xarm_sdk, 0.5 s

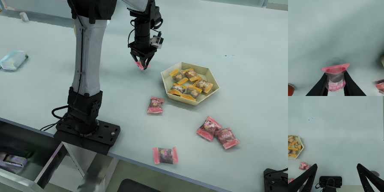R 271 -353 307, 45 1 -89, 2 -100 0, 95. L 343 245 28, -5 0 -100, -43 -90 2, 30. Camera -279 25 551, 64 22 -73, 32 -95 -1
right.set_servo_cartesian([270.6, -352.9, 306.9, 179.8, -26.8, 1.0])
right.set_gripper_position(849)
left.set_servo_cartesian([343.3, 245.4, 27.5, 179.0, 2.6, -25.6])
left.set_gripper_position(269)

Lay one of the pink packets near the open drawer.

right.set_servo_cartesian([270.5, -352.8, 307.0, 179.8, -26.8, 1.0])
right.set_gripper_position(850)
left.set_servo_cartesian([353.6, 244.1, 21.5, 179.8, 0.5, -26.8])
left.set_gripper_position(256)
